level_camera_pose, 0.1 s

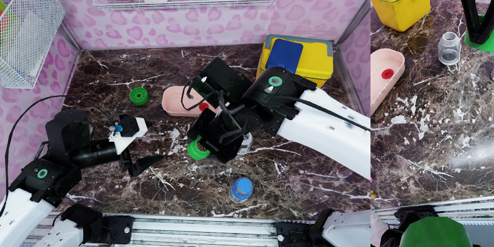R -3 475 183, -46 89 -1, 76 39 -52, 53. L -121 487 209, 84 41 36, 35 9 -93, 91. Camera 699, -7 88 46, 100 8 0
R499619296454589499576539448053 L470622302584541536535509407091

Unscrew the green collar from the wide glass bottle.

R496626294461592497583534456011 L465623305573554541544508411092
